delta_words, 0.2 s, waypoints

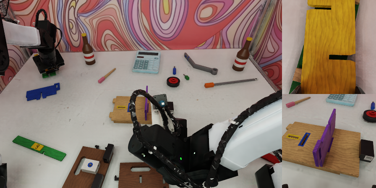R 30 419 329, -16 38 91, 98 -1 17, 87. L -418 469 692, -36 81 47, 79 -1 61, 57. Camera 495, -2 68 74, 100 3 0

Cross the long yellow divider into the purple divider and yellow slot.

R right 0 open 1 L tipaway 0 close 41
